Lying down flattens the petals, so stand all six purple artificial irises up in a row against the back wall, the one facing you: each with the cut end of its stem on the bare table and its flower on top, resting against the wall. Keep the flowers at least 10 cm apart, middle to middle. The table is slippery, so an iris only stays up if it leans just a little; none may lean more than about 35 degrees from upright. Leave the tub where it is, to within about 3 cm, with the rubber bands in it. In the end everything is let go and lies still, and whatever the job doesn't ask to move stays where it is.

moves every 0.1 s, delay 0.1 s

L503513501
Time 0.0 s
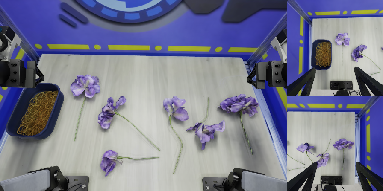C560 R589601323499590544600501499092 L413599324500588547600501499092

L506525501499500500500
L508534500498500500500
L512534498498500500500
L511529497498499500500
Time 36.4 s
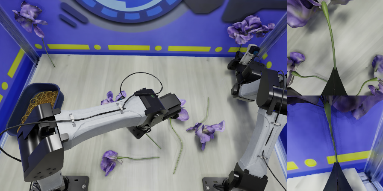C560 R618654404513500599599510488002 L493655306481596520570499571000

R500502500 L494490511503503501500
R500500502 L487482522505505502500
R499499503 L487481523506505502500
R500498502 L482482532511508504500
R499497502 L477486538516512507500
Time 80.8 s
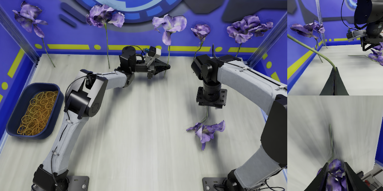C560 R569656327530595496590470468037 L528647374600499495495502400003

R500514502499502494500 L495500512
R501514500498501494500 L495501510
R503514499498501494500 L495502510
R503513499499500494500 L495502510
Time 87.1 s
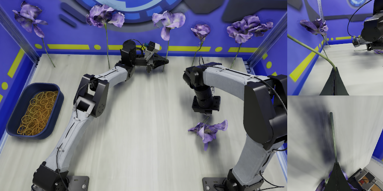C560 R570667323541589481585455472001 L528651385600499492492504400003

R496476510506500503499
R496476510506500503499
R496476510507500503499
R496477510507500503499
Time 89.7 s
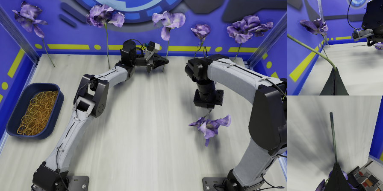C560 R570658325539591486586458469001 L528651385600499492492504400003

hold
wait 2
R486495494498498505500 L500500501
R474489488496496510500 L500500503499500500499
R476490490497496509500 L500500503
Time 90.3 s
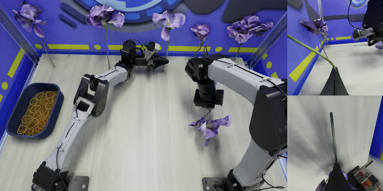C560 R568657324538591485586460470001 L528651385600499492492504400003

R474494492497494513500
R475499490495492516500
R471500487493489519500 L500500500499500500519
R469500485492488521500 L500500500499500500519
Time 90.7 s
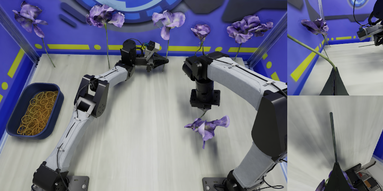C560 R561655322527595484592470476001 L528651385600499493493503400005

R468502484491487522500 L499499500500500500526
R468503483491487523500 L500494499501500500514
R468504482491487523500 L497491499501500499511
R468504480490487523500 L494491499502501499505
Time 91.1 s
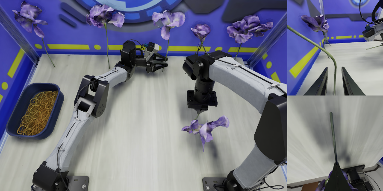C560 R553654319509598480599489488001 L527653386600500493493501400035

R468506479490486523500 L489492499
R467507479490486523500 L484492499
R467507479490486523500 L480491498
R467506479490487523500 L478485498
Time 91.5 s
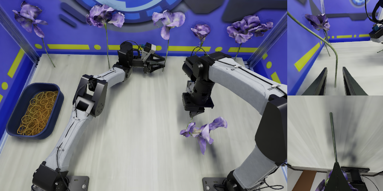C560 R545653315491596473600509500001 L523656387600500494494500400038

R467508479489487524500 L482473485503501499500
R468509478488487524500 L487460474504501499500
R469511478488487522500 L489447465508498502500
R470513478488487521500 L489438463512495505500
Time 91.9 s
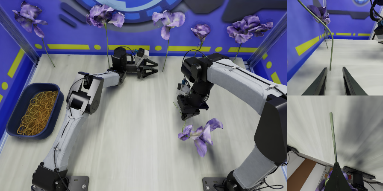C560 R536652311474590466594531511001 L515661382600503495496492400038

R476513481489490517500 L491440470516494504500
R476512482489490518500 L489446472521493507500
R475512481489490519500 L486459470519492512500
R479512483490492516500 L489466476519494510500
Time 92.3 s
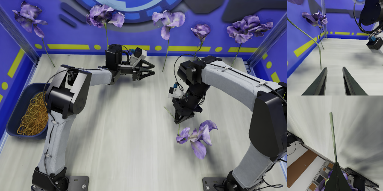C560 R529653308464583457586547518001 L510652371599514500502491400038

R477512482489491517500 L489461478524497512500
R475512481489490519500 L486464473521498516500
R471513479488489522500 L483464469522502519500
R469512480489488523500 L483461470525505519500
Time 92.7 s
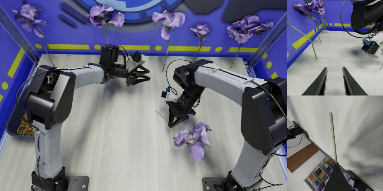C560 R523655305456573448576561523001 L504649362594533504506494400038

R468512480490490522500 L484463472526509518500
R467513481491492520500 L486466474525512518500
R472513485493495515500 L488465477524515517500
R479514488493498511500 L490462480524518516500
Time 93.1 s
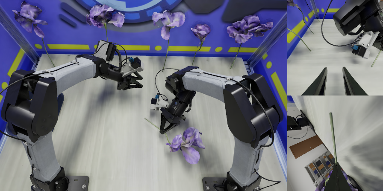C560 R515658299451561438561575526001 L496647350583555498499498400038

R487517492494500506500 L491461480523520514500
R493519493494501504500 L491462480522522512500
R496520492494501502500 L490465479519523511500
R499520490493500501500 L491467479517524510500
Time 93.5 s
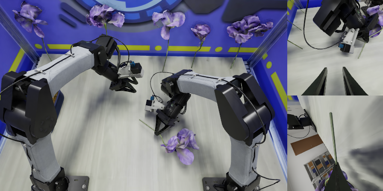C560 R511661299448558437555579527001 L490643342570571486481500402038

R499519490492500500500 L491470479515523508500
R499517490493500500500 L490476477513522506500
R499514490494501501500 L492482480511516503500
R499512490494501501500 L494483484510512500500
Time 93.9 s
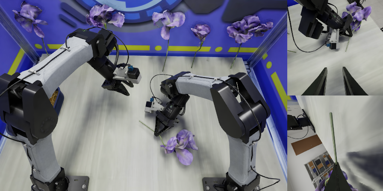C560 R511664299448558437555579527001 L485637335558578477462500407038

R500510489493501501518 L499482488509508498500
R500509490493501501518 L501481489508506497500
R500509491494500501520 L502481491507504497500
R500509491494500501509 L502482491506503497500
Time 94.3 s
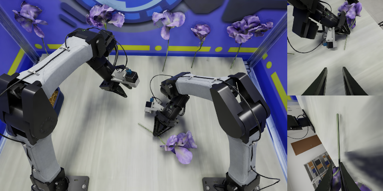C560 R510664299448557437555579527020 L483637333555580475457502410038

R502507494494500501507 L503482491506503498500
R504505496494501500500 L502482491506503498500
R507501501494501500500 L503482491506503497500
R509498507495501501500 L503482491506503497500
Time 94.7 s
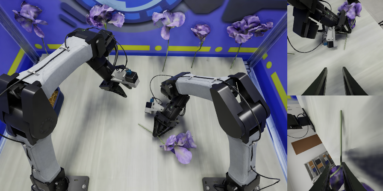C560 R511664298449557435555580526028 L483637333555580476456502410038

R515493515498501501500 L503482490506503497500
R520491518 L503482490506503497500
R526489517506502498500 L503482491506503497500
R530488518512504496500 L503483491505503497500
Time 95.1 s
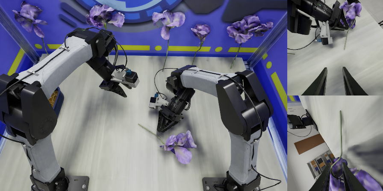C560 R516658303448556435556580524029 L483637333555580476456503410038

R523490511510503496500 L503483491505503497500
R524488508512504494500 L503483491505502497500
R526492505513506491500 L503483491505502497500
R532490506515508489505 L503483491505502497500
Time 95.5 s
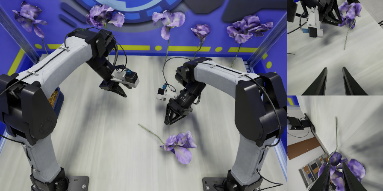C560 R523653308448567447559573534029 L483637333555580476456503410038

R535487507516510489505 L503483491505502497500
R536489507515510488500 L503483491505502497500
R536491506514510488500 L503483491505502497500
R536493506514510488500 L503483491505502497500
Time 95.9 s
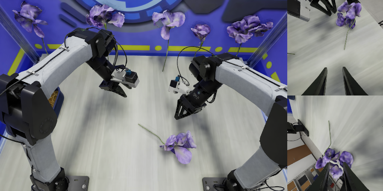C560 R533646312451581468569558544033 L483637333555580476456503410038

R536493506515510488500 L503484492505502498500
R536493506515509488500 L503489493503502498500
R537493506515509488500 L502496496
R537494506515510488500 L501501498
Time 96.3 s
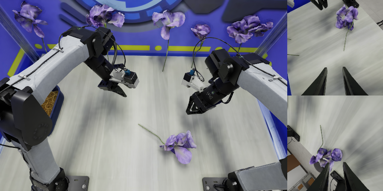C560 R543639315458590491578541548033 L484632331556580478455507411038

R537494506515510488500 L501501498
R537494506515510488500 L501500498
R537495507515509489500
R537496506514509489500
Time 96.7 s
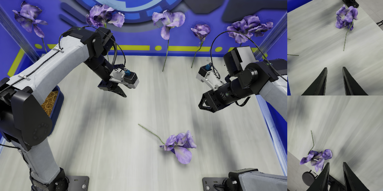C560 R554633318468593516585521547033 L483633331556580478455507411038

R534497505512508490500
R527500503508506491500
R523503503505504493500
R520505503502502495500
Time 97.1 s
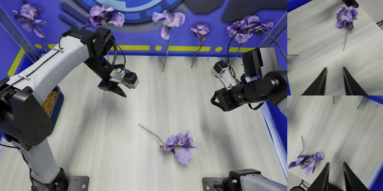C560 R563628320478591534590506542033 L484633331556580478455507411038

R517506503501502496500
R514506502
R511505502500500498500
R510504503
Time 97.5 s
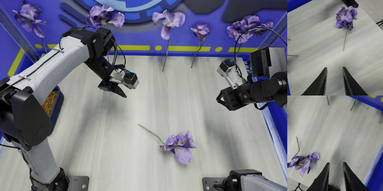C560 R567627321482591538592502540033 L484633331555580478454507411038

R509502503
R509501503500500499500
R508500504
R505500504
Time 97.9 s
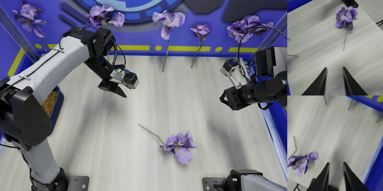C560 R570627322483591538592500540033 L484633331556580478454507411038

R503501503
R502502502
R502503502
R502503502
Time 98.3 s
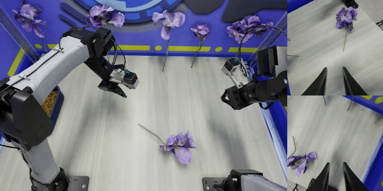C560 R571626322484591539592499540033 L484632331556580478454507411038

R502503502
R502503502
R502503502
R501503502
R500503502
R500502502
R500501502
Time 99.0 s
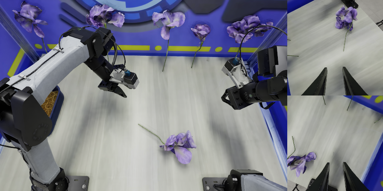C560 R571626322484591539592499540033 L484632331556580478454507411038

R500501501
R499502501
R499502501
R499502501
R499502501
R499502501
R499502501
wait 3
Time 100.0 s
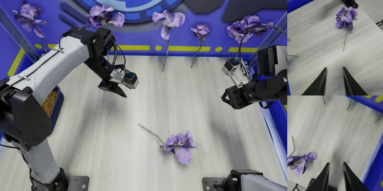C560 R572627322484591538592500540033 L484632331556580478454507411038

hold
L507509493500501501500
L514518485501501502500
L519525477501502505500
L518528474501501507500
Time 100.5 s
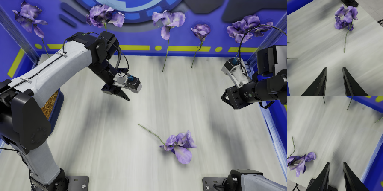C560 R572627322484591538592500540033 L488636328556580478452510413038

L514527478501500508500
L513528479501499510500
L514529480502499510500
L515530479503499511500
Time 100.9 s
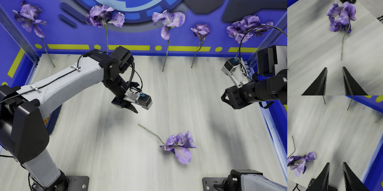C560 R571627322483591538592500540033 L495644318551583477447509416038

L507522487502498509500
L507523489502497509500
L508524491503497508500
L510526488503498508500
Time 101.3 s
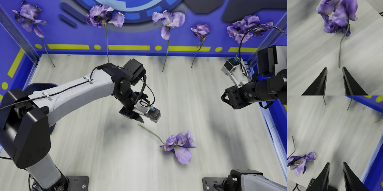C560 R571627322483591538592500540033 L501652312546586478444508417038

L504520493502498507500
L502519497501497506500
L502520500501497506500
L503522498500497506500
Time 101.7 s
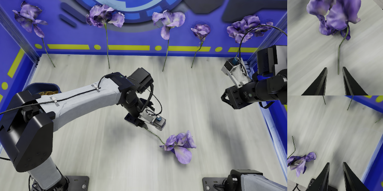C560 R571627322483591538592500540033 L504656308543588479443509418038

L502522498500497506500
L500523499499497506500
L499524500499497506500
L499524501499497506500
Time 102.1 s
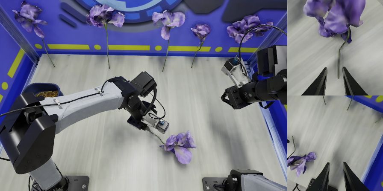C560 R571627322483591538592500540033 L506657306543588481443510418038

L498526500498497506500
L498526500498497506500
L497523501498498506500
L497520501499498506500
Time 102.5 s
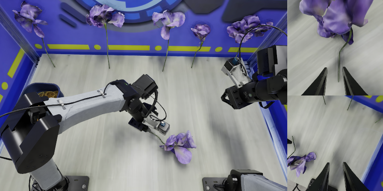C560 R571627322483591538592500540033 L507660306543588481444510418038

L497518502499498506500
L496517503499498506500
L496517503499498505500
L496517503499498505500
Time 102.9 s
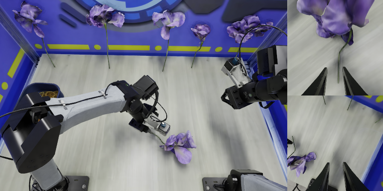C560 R571627322483591538592500540033 L507660305543588481444510418038

L496517503499498506500
L496517503499498506500
L496517503499498505500
L495527502497498508500
L493538500494498510500
L492544499493498512500
L492542499493498511500
L493534500495498509500
